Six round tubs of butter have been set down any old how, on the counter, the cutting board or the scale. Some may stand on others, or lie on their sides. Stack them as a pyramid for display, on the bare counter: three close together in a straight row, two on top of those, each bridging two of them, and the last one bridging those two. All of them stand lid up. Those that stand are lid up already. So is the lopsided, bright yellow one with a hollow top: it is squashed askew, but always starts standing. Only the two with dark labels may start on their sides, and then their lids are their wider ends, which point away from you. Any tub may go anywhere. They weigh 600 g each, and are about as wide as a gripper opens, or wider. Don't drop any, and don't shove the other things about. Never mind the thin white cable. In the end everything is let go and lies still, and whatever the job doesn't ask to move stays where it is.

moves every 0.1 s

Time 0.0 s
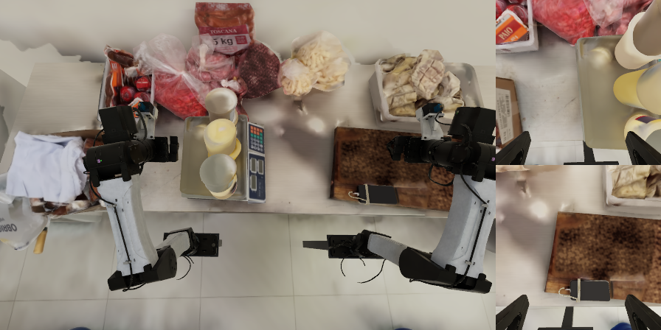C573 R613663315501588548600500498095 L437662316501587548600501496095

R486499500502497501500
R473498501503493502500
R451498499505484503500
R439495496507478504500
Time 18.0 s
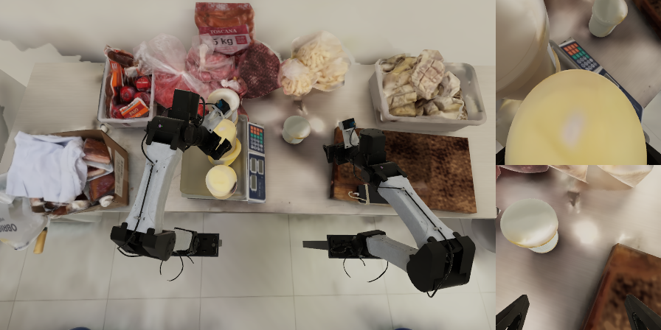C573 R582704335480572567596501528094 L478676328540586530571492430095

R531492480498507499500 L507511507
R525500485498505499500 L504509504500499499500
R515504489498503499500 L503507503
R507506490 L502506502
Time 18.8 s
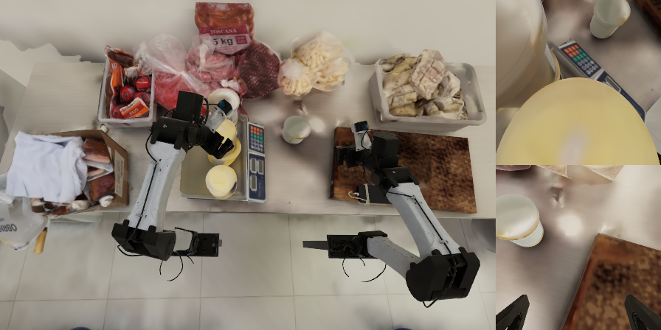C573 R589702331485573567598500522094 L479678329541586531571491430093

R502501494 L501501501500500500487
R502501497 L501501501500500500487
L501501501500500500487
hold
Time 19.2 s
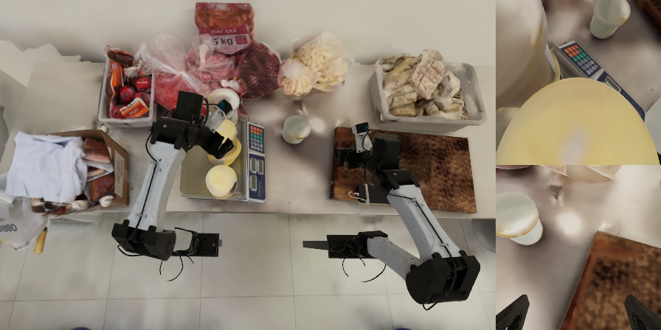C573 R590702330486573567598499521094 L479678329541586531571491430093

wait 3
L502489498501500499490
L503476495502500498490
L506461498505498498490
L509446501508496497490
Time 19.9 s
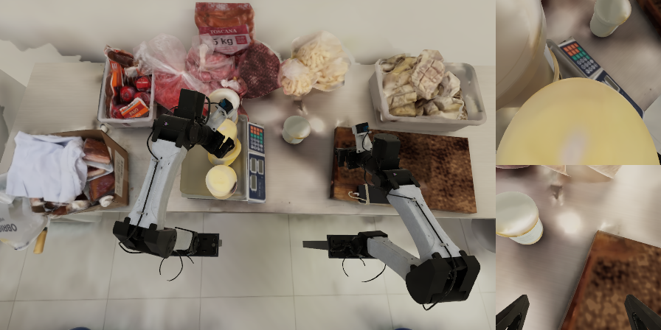C573 R590703330485573567598500522094 L480677329539587529572490432093

L527438499513497495490
L542435498518498493490
L564450491517502492490
L578463489516505491490
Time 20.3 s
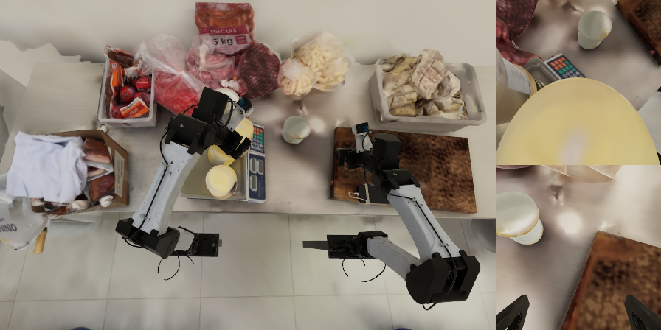C573 R590703330485573567598500522094 L492670326540586532571493430093

L584476498517507490490
L585486510517507488490
L579502522516506487490
L575511528516506487490
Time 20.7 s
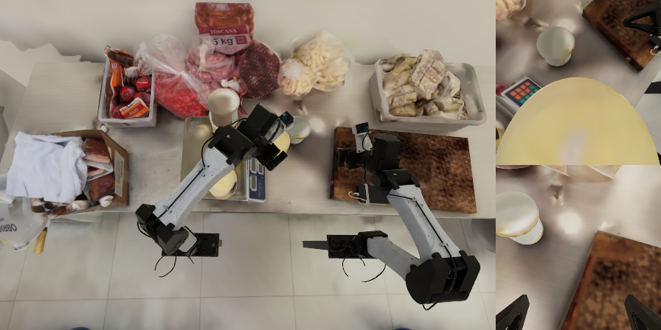C573 R590703330485573567598500522094 L522679320546584528559494419093

L569517531516507486490
L567516532516509485490
L563514534517509484490
L561511535516509483490
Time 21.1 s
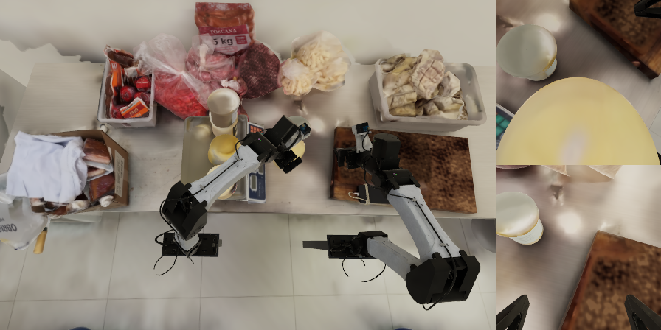C573 R590703330485573567598500522094 L538702325547585524553495416093

L555506534516508483490
L551500533515507483490
L542493528515506484490
L536488525514506484490
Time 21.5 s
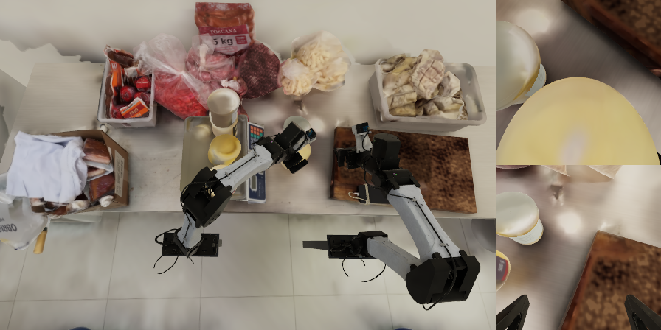C573 R590703330485573567598500522094 L546717329549584523550495414093

L528482520513505485490
L524478518512504486490
L522474517512504487490
L521471516511503487490
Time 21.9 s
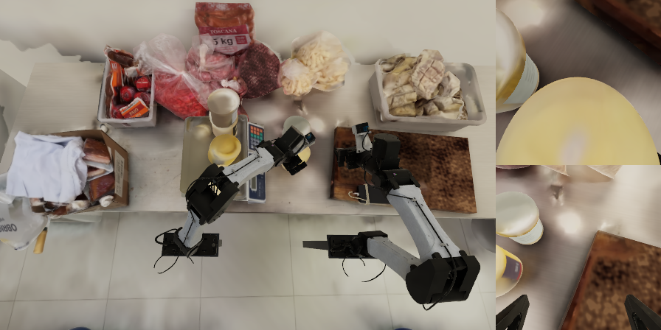C573 R590703330485573567598500522094 L547726330550583523549495413093

L519470515510503488490
L517471514509503489490
L513478510507503492490
L509485508505503495490
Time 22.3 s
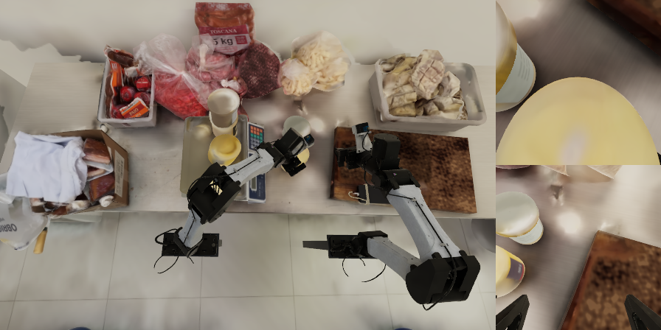C573 R590703330485573567598500522094 L547729329550584523549495413093

L503490508503501497514
L497496507502500500500
L497496507
L496497505
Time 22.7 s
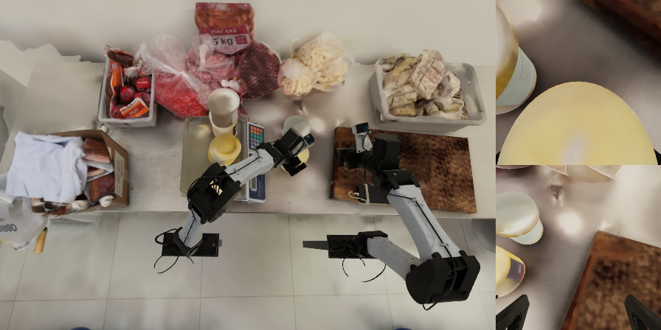C573 R590703330485573567598500522094 L548729330551583524549495413094

L495497503500500502500
L493497502
L488494500499501502500
L482490497499501503500
L473481490499502503500
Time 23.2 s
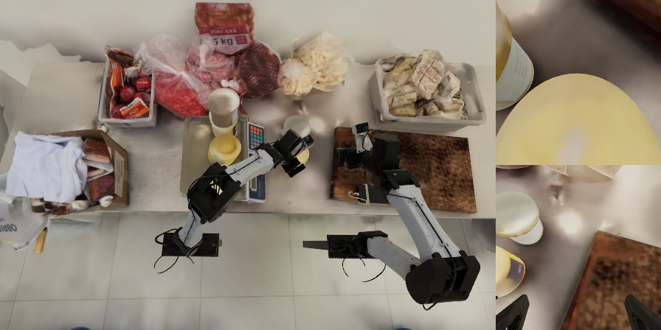C573 R590703330485573567598500522094 L547730329550584523549495413094

L466468488
L467456489501501499500
L473452493503501497500
L482460497503501496500
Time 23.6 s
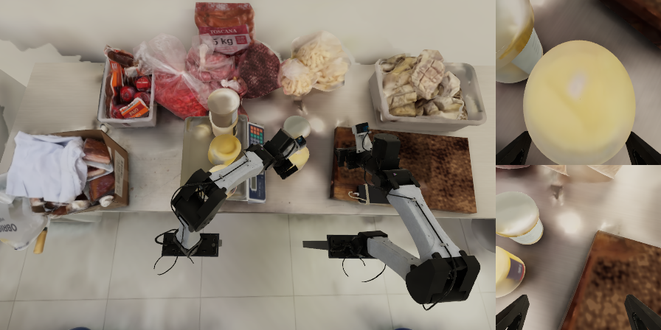C573 R590703330485573567598500522094 L538722325549584523549495413094

L487471497503501497500
L491482498
L492486499
L495484502
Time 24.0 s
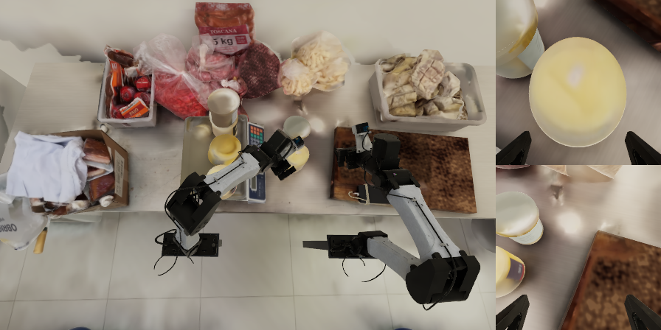C573 R590703330485573567598500522094 L536721324550584522549494413094

L496482503
L496482503
L496482503
L496484503
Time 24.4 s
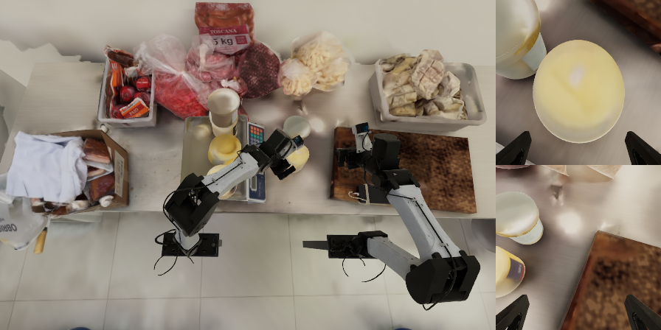C573 R590703330485573567598500522094 L536719324551583523549495413094

L497488502
L499494501
hold
hold
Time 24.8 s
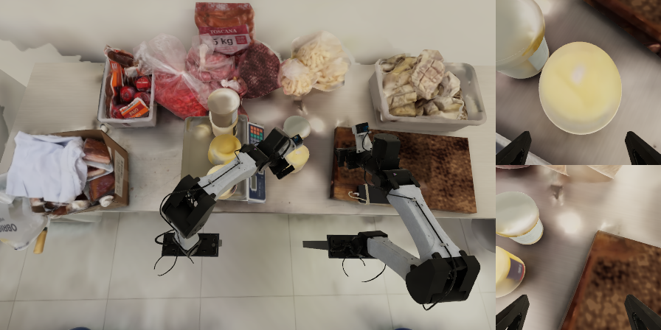C573 R590703330485573567598500522094 L535717324551583523548495412094

L502498502
L502498502
L502499502
hold
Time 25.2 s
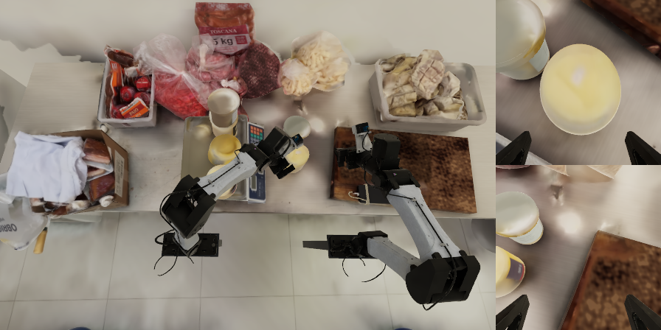C573 R590703330485573567598500522094 L535716324551583524548495412094

hold
hold
L500502500
L500502500
R500499497505507500460 L486498497498494506500
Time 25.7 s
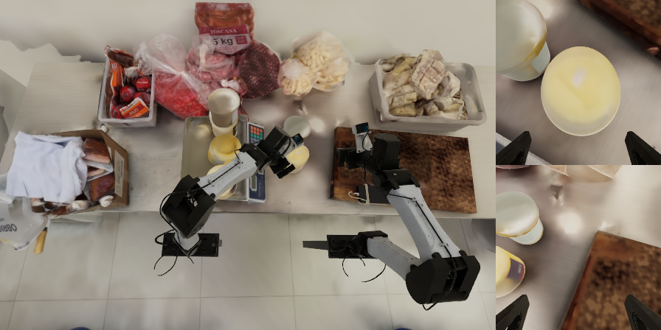C573 R590703330485573567598500521085 L535716324551582524548495412094

R500498495509514500460 L472494495496489512500
R483499484515516501460 L465476495497482516500
R466495480520516502481 L464456496499478516500
R448495477524513506490 L459440500502474514500
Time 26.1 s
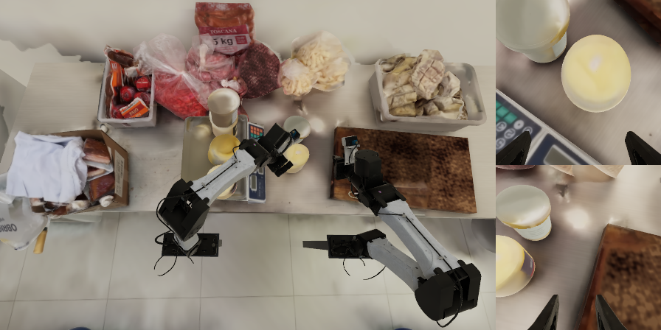C573 R579707322489567574598497518037 L528708325539588528560499420094

R441496478526514510500 L452436500502470513500
R440503480526513513500 L442445495500469512500
R440509482525513515500 L435453493498468511500
R454518490522513514500 L429461492497468509500
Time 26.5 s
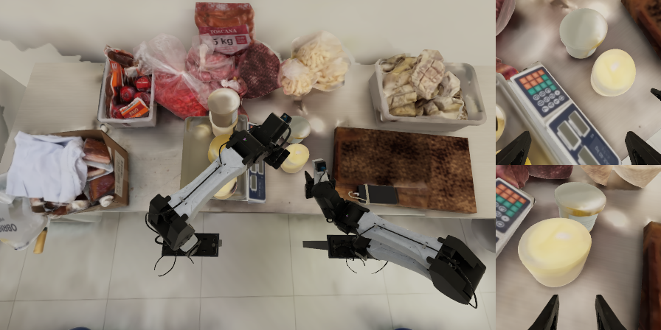C573 R558715312485555582598497521037 L519689326528588539576504435094

R464522496520512513500 L425463494498467507500
R479518508517511511500 L425465500499468505500
R484514515514509508500 L428466504500469504500
R489502521511507508500 L436469513500473502500
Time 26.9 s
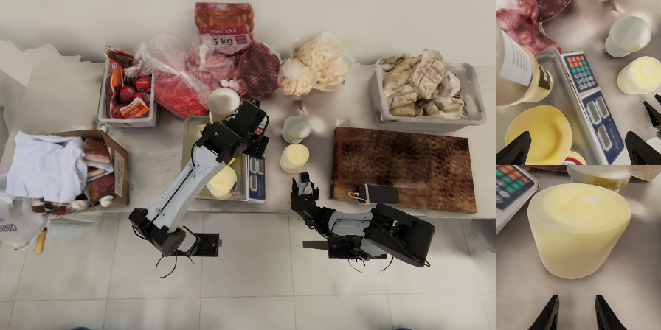C573 R549732309489547587598493516037 L497674328513588546593505464094

R491496523509505508500 L443473519500476501500
R492488523508504508500 L454479522501481501500
R494489522506504506500 L464486525501486501500
R493488517504502504500 L474501518498490503500
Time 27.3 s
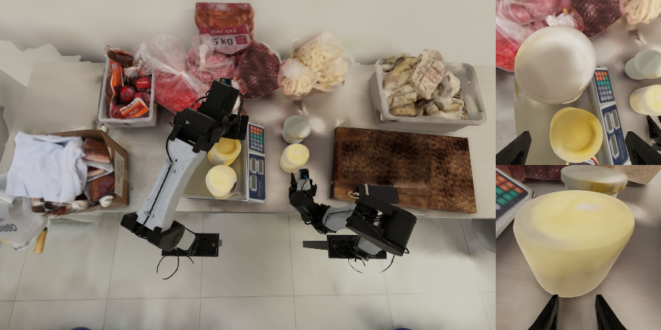C573 R548732315490542590599497512037 L483662336508585553599502483094

R493488515503501502500 L477511512497493504500
R494489513 L485513504496496504500
R496489513 L491512501497498504500
R498491509502502501500 L496512499497499504500
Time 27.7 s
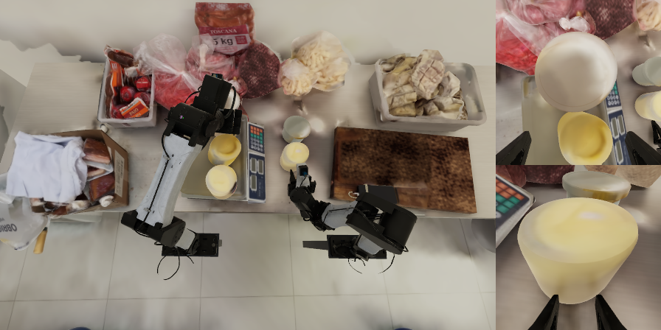C573 R547731317490542590599498512037 L479663339505585553599502487094

R500492505502503501500 L497512499497499504500
R503497498501504500500 L497511499497499504500
R506501492501505499500 L497511499497499504500
R507500485501504499500 L496509499497499504500
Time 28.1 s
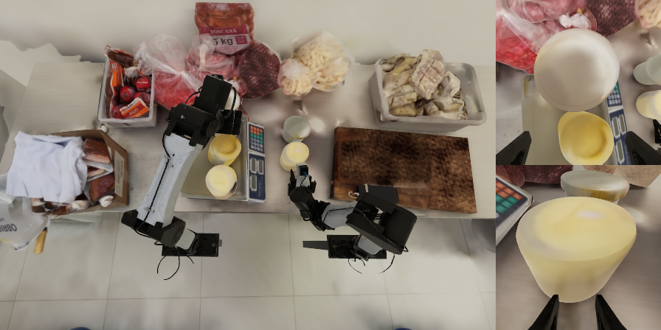C573 R548732317491542590599498512037 L479664338504585552599503488094

R507498479501504499500 L497507500498499503500
R506494481502503500500 L497505500
R502487486503502502500 L499504500
R503489493503503502500 L499503500
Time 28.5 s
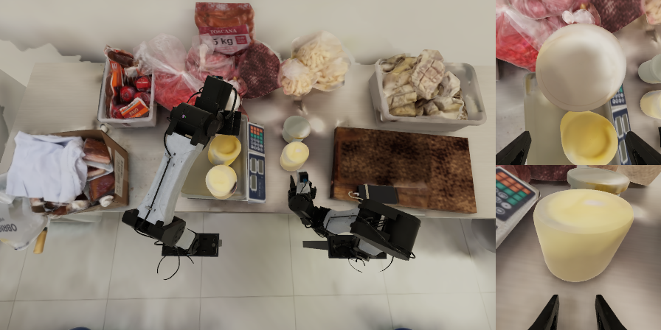C573 R547731311489542590599498514037 L478665338502586551599505488094

R505492497502504501500
R506496499502504500500
R506496500501504500500
R505495500502503500500
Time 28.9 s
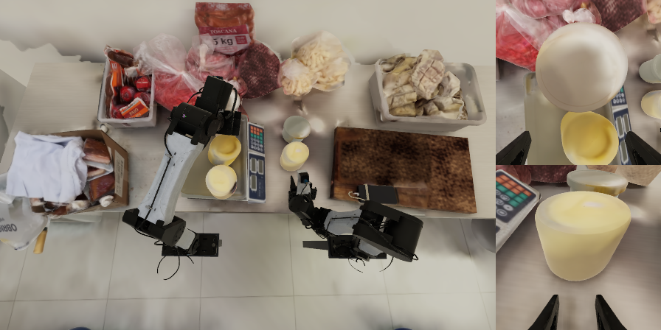C573 R547730311489542590599498513037 L478665338502586551599505488094

R504495500502503500500
R504496500502503500500
R502497500
R502499500
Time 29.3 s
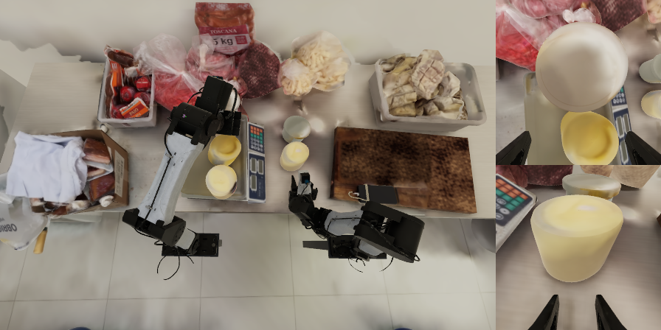C573 R548730311491541591599498510037 L478665338502586550599505488094

R500499500
hold
hold
hold
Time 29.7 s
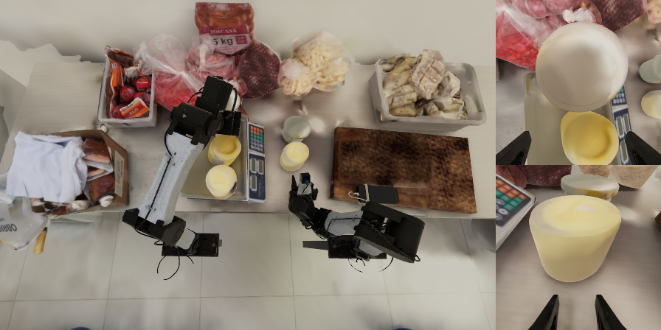C573 R549729311492540591599498510037 L478665338502586550599505488094

hold
R509501497495497494540 L503506512501501499500
R520503493490496487540 L506512525502502498500
R521486494490491489539 L507521533502502498500
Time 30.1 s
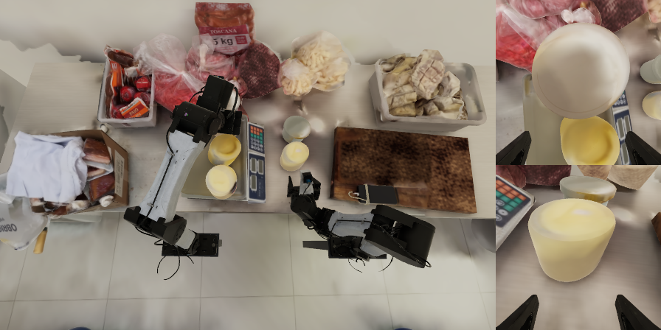C573 R551726310492542590599496511080 L478668341501587550599505488094

R520474496490487491519 L506526537
R534472501493486495510 L505523532502501498500
R547478505495486497500 L506517528503501498500
R560490510496489497500 L506509522503501497500
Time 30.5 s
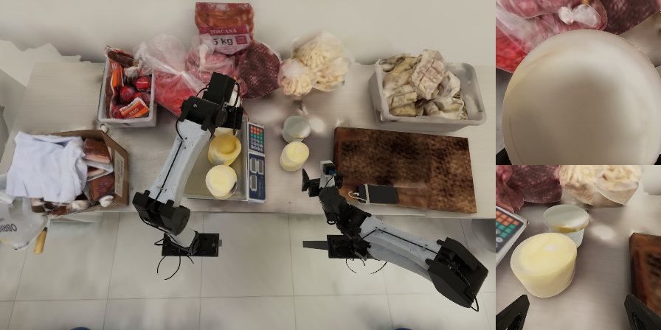C573 R566711314488541591599500513094 L479677349500588548599506488094

R558494513498490497500 L505507518503501497500
R547494514500491497500 L504504512502500498500
R537493514502491498500 L503502508
R522503509500491498500 L503501506
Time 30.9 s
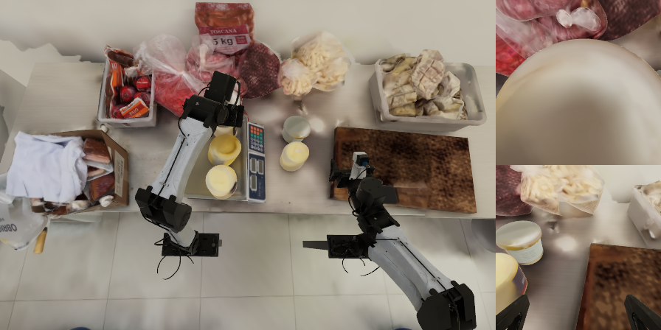C573 R589706320495538592600500505094 L479679351501587549599506488094

R513511505497492499500 L503500506
R500510502498492500500 L503499506
R493505501500492500500 L502499505
R491500501501492500500 L502499505
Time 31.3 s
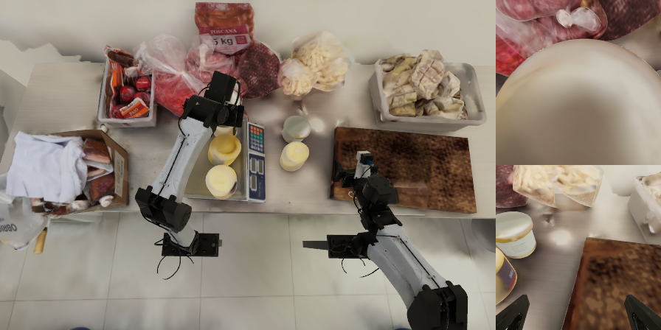C573 R592709321493542591600500507094 L479679351501587549599506488094

R493498502502494500500 L502499505
R494497502502495500500 L502499505
R495497502502496500500 L502499505
R496497502502497500500 L502499503
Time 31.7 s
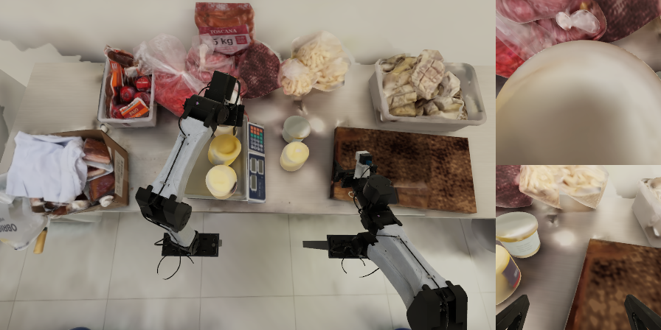C573 R591709321490541591599500511094 L479679352501587549599505488094

R498499501 L501499502
hold
hold
hold
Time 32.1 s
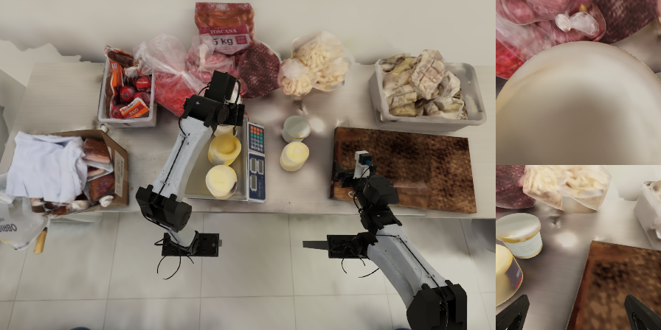C573 R590709321488540591599499513094 L480679353502587550599505488094

hold
hold
hold
L500499499500500500484
L500499499500500500484
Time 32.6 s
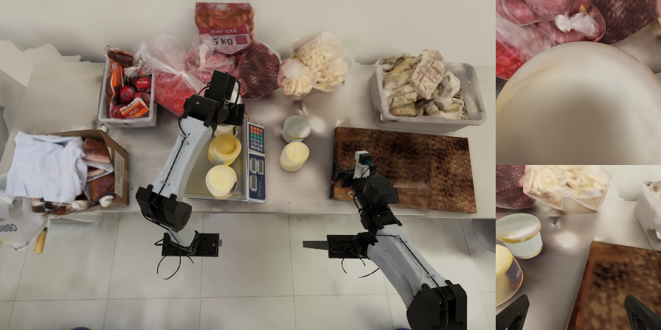C573 R590709321488540591599499513094 L480679353502586550599504488094

L500500499500500500485
L500500499500500500485
L500500499500500500485
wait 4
L499481500504500499490
L498462500508500499490
L504445501512503497490
L510429503516505495490
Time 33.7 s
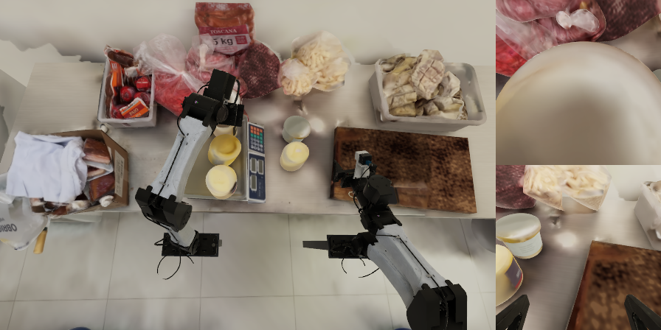C573 R590709321488540591599499513094 L479676351502587549599505487094

L525427501520510493490
L536433495521514492490
L552450479518521493490
L561454466517525492490
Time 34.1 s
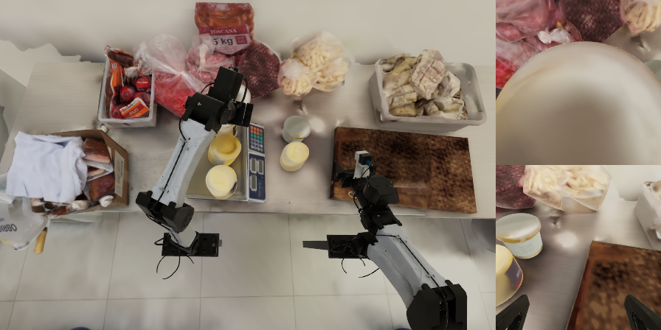C573 R590709321488540591599499513094 L490670347511585552596503474094

L563458458518528490490
L562458457519528488490
L560464461519528486490
L561469464519528485490
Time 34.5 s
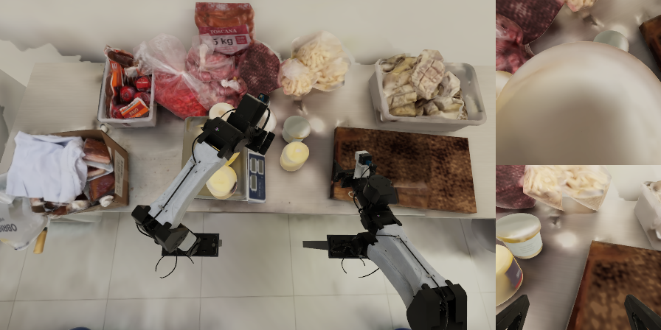C573 R590709321488540591599499513094 L507673329528585545584501446094

L561478466519528485490
L562483467518529484490
L562487470518529483490
L563489473518529481490
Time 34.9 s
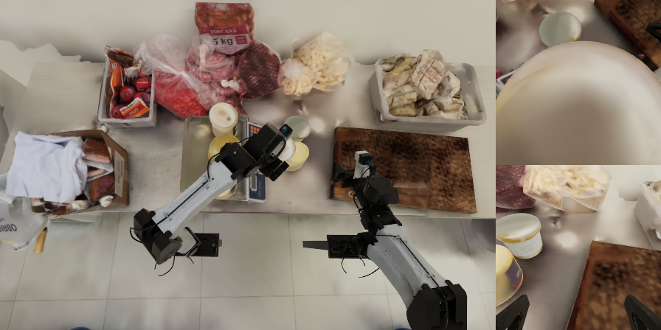C573 R590709321488540591599499513094 L520684315538585536568500427094

L562494480519528481490
L563499484519528481490
L561500494520525481490
L561502502519523480490
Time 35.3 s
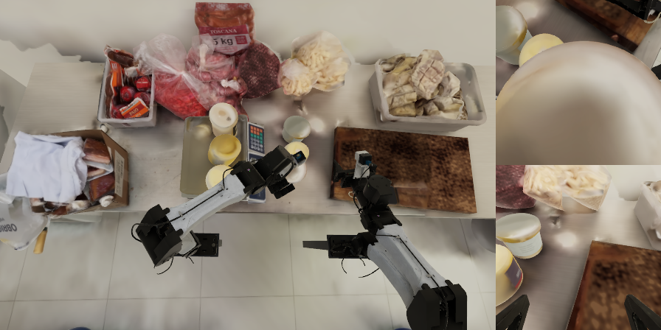C573 R590709321488540591599499513094 L532702304549584526544502410094

L557504511518519481490
L553504515516516482490
L545498516515512483490
L541492515513509483490
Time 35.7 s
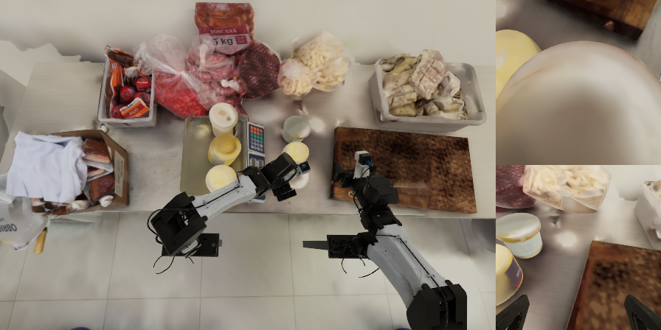C573 R590709321488540591599499513094 L537717304551583522533505406094

L537484513512507482490
L534481511511506483490
L532478510510505483490
L530477509509504484490
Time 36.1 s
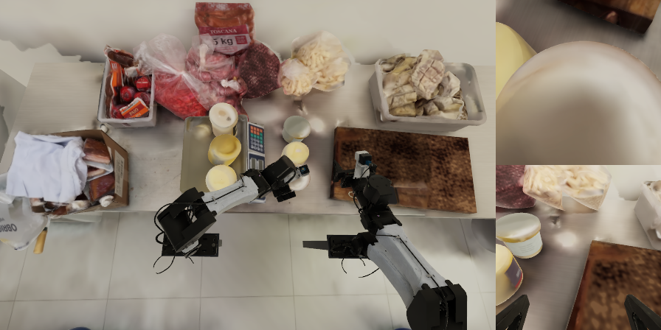C573 R590709321488540591599499513094 L538724305552582523530507405094

L528477508507504486490
L526477507507504487490
L520483505505503491490
L515490502503503493490
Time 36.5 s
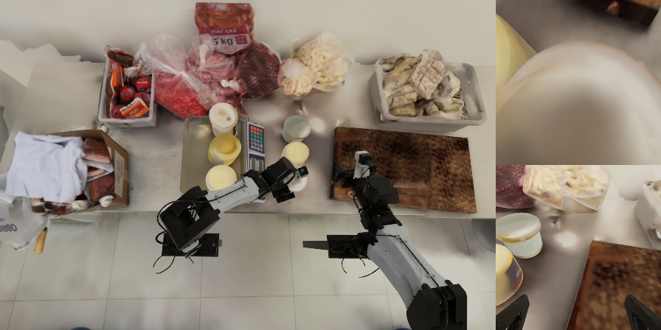C573 R590709321488540591599499513094 L538728305551583522530506405094

L509494502502502496514
L504497503501500498500
L506494503
L506494503
L504494501501501498500
L502495500500501499500
L495493497499502500500
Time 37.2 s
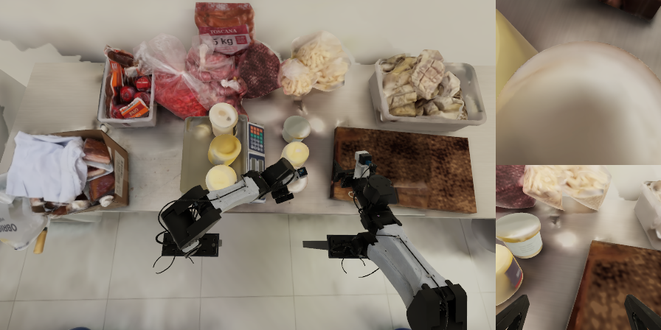C573 R590709321488540591599499513094 L537729304550584521530506405094

L490490494
L480480490
L473470487
L471466487
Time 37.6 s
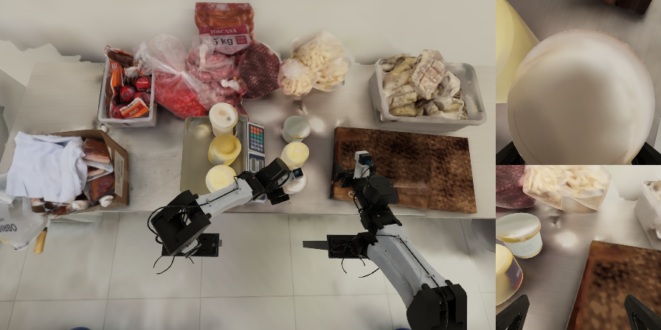C573 R590709321488540591599499513094 L532724302551583521530506405094

L473471487
L480482488498502500500
L486490489498502501500
L491496491
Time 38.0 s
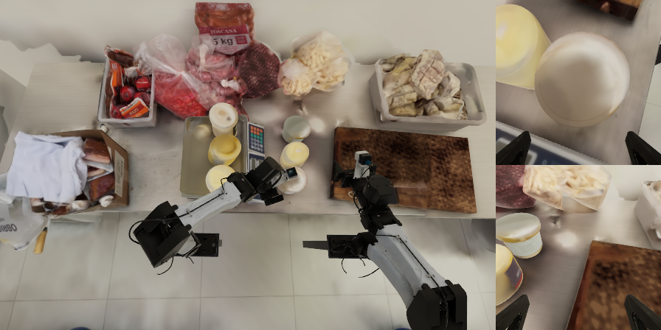C573 R590709321488540591599499513094 L527718301553582522530507405094

L494497493
L496497494
L497497495
L497496495
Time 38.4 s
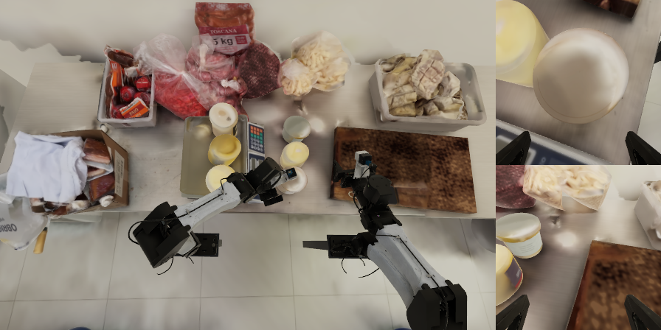C573 R590709321488540591599499513094 L526718300552583522530506405094

L497496495
L498496496
L498498497
hold
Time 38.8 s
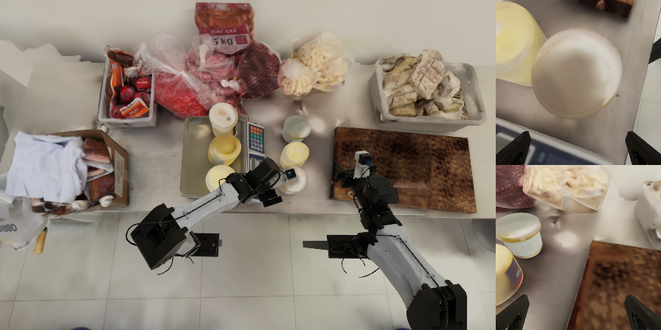C573 R590709321488540591599499513094 L526717299552583521528506404094

hold
hold
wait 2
R484501500497493500500 L488498497499489505500
R468503499494487500500 L475496493497478511500
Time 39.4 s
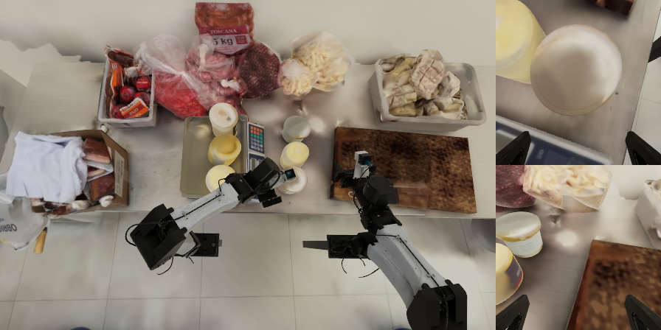C573 R589710320487542590599499515094 L524717299550584521532505405094

R451498502492478499500 L475486482498468514500
R440488507492472499500 L480478472499463515500
R434479511493468499500 L483466468500459512500
R430478511493465499500 L478458471502454509500
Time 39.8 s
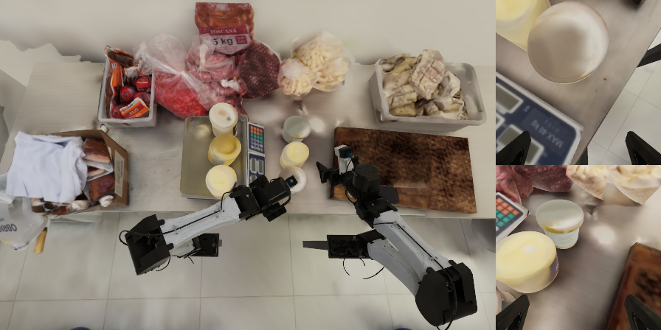C573 R574710322468551580593501536094 L522711288535589528551507414094

R428482507492463497500 L462459474503451506500
R428483504492461497500 L450462475503449504500
R428484501492461496500 L439467478503449502500
R429486499492461495500 L435468481504450501500
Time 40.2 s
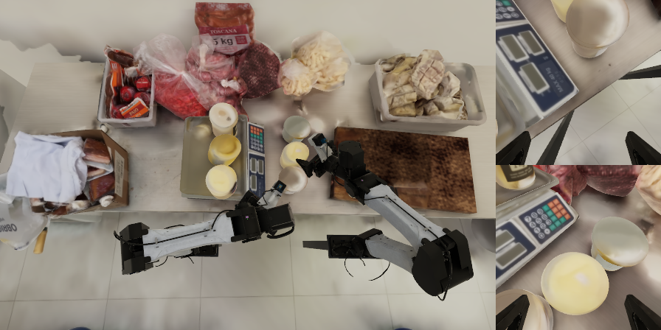C573 R549705327442560556571504570094 L511698276518591538583507445094

R430487495492461494500 L435470488506453499500
R431487493492461494500 L435471493508456498500
R432487489493462493500 L439474507510460497500
R433487486494462493500 L442475517510464497500
